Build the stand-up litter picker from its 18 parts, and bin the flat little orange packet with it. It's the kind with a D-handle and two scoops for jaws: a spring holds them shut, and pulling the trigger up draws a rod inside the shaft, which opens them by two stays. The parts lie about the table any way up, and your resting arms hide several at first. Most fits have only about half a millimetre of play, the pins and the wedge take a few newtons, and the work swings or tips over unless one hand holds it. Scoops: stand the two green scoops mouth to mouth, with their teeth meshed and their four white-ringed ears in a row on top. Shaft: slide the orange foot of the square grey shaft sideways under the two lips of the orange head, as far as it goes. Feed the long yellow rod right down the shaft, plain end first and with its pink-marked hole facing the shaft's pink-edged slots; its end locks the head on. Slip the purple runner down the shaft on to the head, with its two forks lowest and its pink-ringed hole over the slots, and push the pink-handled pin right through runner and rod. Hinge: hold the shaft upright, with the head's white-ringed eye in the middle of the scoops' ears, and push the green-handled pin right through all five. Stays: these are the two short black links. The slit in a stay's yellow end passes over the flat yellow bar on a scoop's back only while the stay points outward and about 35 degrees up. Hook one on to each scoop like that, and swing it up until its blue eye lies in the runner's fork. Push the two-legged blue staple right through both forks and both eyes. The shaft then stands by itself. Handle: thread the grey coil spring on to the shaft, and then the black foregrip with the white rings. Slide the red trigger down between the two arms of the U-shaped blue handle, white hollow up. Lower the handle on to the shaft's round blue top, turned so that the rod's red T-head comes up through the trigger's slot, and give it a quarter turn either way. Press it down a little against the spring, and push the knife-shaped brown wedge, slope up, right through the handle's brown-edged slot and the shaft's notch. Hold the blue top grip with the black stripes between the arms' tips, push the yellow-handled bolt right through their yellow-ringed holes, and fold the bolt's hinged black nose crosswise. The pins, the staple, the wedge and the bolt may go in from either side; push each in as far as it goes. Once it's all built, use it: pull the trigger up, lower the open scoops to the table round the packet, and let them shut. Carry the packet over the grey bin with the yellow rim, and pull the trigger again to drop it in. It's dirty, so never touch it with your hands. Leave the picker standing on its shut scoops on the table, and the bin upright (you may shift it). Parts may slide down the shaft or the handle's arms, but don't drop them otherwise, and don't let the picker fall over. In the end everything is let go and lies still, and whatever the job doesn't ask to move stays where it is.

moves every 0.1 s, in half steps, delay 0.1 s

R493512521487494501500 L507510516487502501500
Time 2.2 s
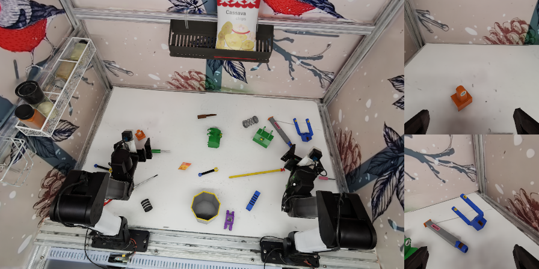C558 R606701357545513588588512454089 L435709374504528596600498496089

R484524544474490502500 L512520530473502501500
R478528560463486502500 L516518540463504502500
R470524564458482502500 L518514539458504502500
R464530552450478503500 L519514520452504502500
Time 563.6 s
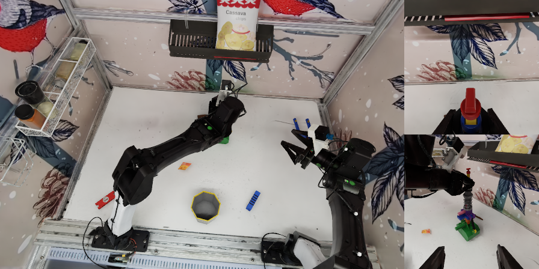C558 R572659348430515569570498571054 L522667396510530595599501490031

L497486497503502494490
L497480497503502494490
L496476499503502494490
L494476497
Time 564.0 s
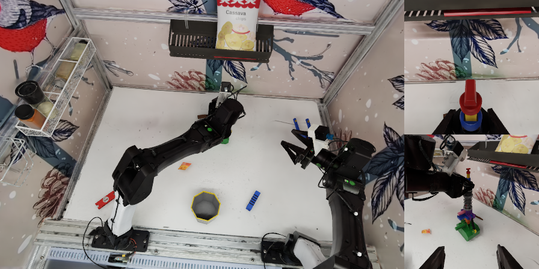C558 R572659348430515569570498571054 L522668396510530595599500490032

L494476497
L494476497
L497476497
L499480499
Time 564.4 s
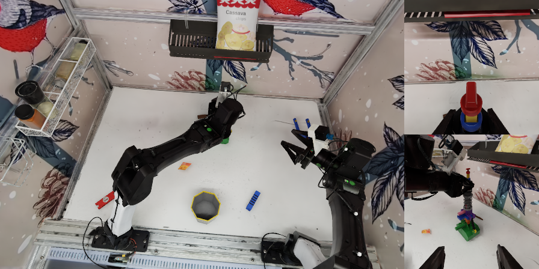C558 R572659348430515569570498571054 L522666396511529595599499489032

L499490499
L500492500
L499492501
L499492501
L499492501
L499492501
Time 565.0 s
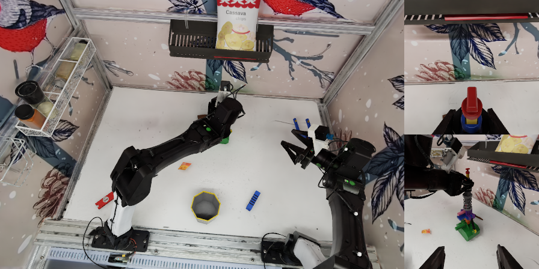C558 R572659348430515569570498571054 L522666396511530595599499488032

L500492500
L500492500
L500492500
L500492500
L500492500
L500492500501500499516
L500494500501500499516
L500494500501500499515
hold
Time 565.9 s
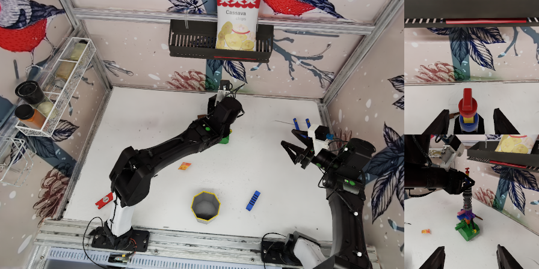C558 R572659348430515570570498571054 L522663395512527595599497488046

L503520503
L503526503496498507500
L503524503497498506500
L503524503497500506500
L503524503497500506500
L503524503497500506500
L503524503497498506500
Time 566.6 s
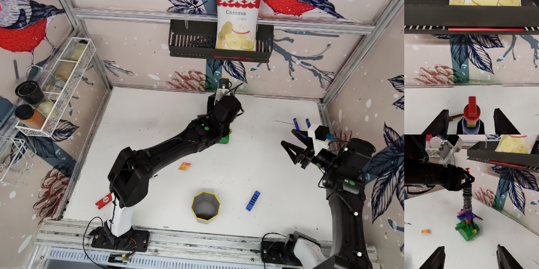C558 R572659348430515570570498571054 L522662395512527596599496488046

L501520501
L500512500
hold
hold
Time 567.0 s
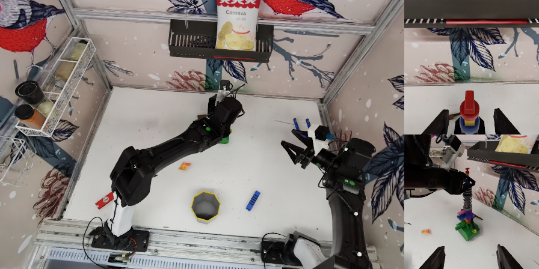C558 R572659348430515570570498571054 L522665396511528595599498489046

hold
hold
hold
R510510504497502500500 L499496479
R520520512494504497500 L498494460
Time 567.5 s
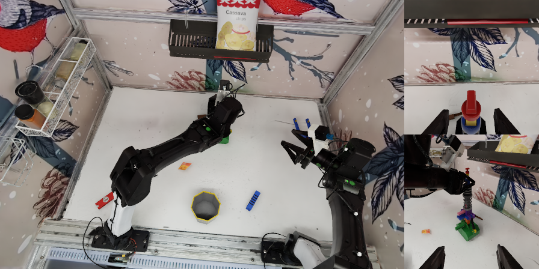C558 R572659349430515570570498571054 L521665396510528595599498490046

R538536522490506493500 L491490433
R549546531486506488500 L491476409500502497500
R538536522490504490500 L487460426502500493500
R534538518489502488500 L464464437497502494505
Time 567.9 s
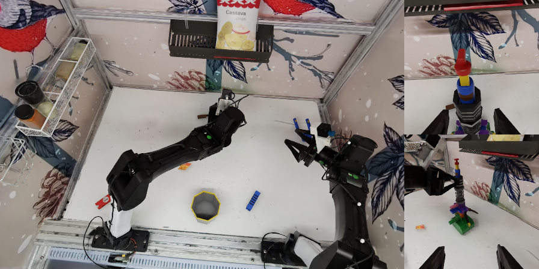C558 R579665354433521571573501568054 L522667385511531594599502487046

R534540515489502488500 L443486447490504498505
R543544522488504487500 L428512439481506507500
R531536515490502490500 L447508454484506504500
R528538512490502490500 L446514461482508504500
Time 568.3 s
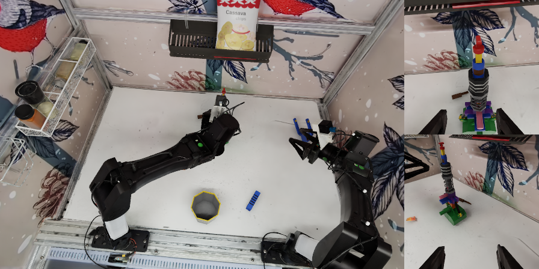C558 R585671358436529571575501566054 L514666377512536593599504486051

R529536513490502490500 L440526463477510505500
R541540519489504488500 L424540459471512511500
R532534513489502491500 L438528468476510507500
R532536513489502491500 L440526463476512507500
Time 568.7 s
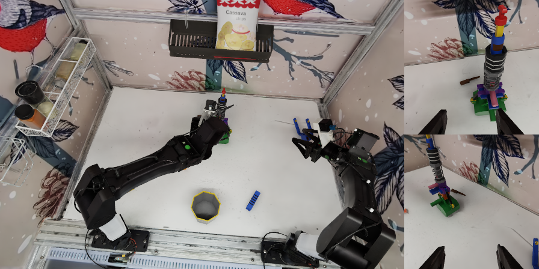C558 R591677361439536571576501565054 L505671372513546588598508482051

R534538515487502490500 L439532459474514508500
R542544521486504488500 L426544452470516512500
R531538515489502491500 L443532461476512509500
R531538512489502491500 L444530459476514509500
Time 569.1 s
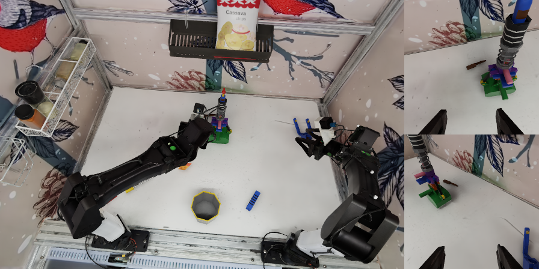C558 R597683365443543570578501563054 L494675367513557581597510477051

R534538515487502493500 L441536456473516512500
R542542521486504491500 L427546450469516514500
R532536513487504493500 L443534458474514511500
R529538510487502493500 L446534455474516511500
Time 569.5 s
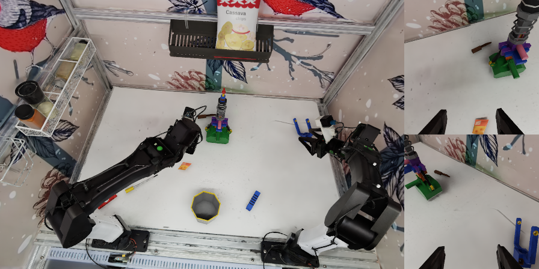C558 R603689368447549569579500561054 L485680363513567573595513471051

R532538513487502493500 L442540451473518512500
R542544521486504491500 L426546446469518514500
R532538513487504493500 L443534455474514511500
R531540512486504494500 L447534454474516511500
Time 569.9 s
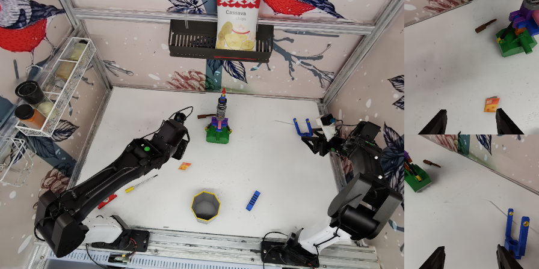C558 R609694372451555568581500559054 L475684358512576564592515465051

R534540515486502494500 L446540449471518511500
R542546521485504493500 L429546443469518514500
R531540512486502494500 L444534451476516509500
R530542508486502494500 L447534448476518509500
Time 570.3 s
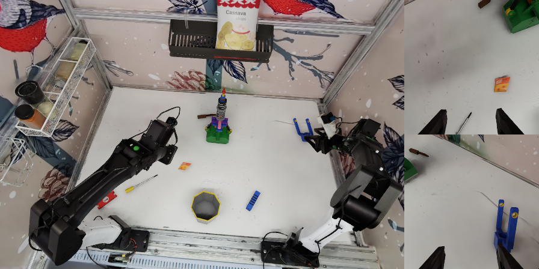C558 R615700376456561566582499557054 L465689353509584553590516459051

R532540511485502493500 L446538447473518509500
R542546518485504493500 L432544443467518512500
R531540512486504494500 L449536449473516509500
R527540508485504495500 L449536447473518509500
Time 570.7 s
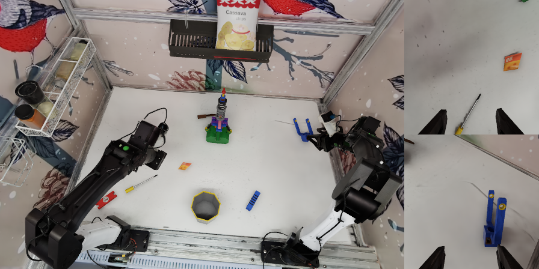C558 R621705380460567563584498555054 L455694348506590543587517453051

R525538506485502495500 L446538444473520509500
R531540512486502494500 L432542441469518511500
R521538505489502497500 L450532448474516508500
R516534499489502500500 L452532447473518507500
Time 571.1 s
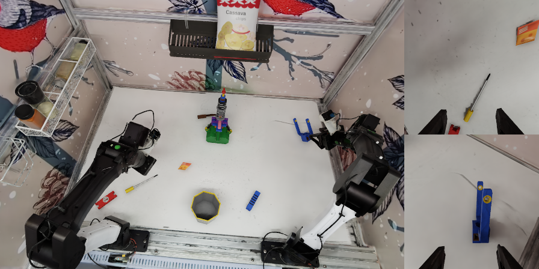C558 R626710382465571561585497553054 L445699343501595531583516447051

R514528500489500500500 L449536444472520508500
R518526505490500498500 L435542438467518509500
R513524502492500500500 L453534445473516507500
R507526496490500501500 L454534444473518507500
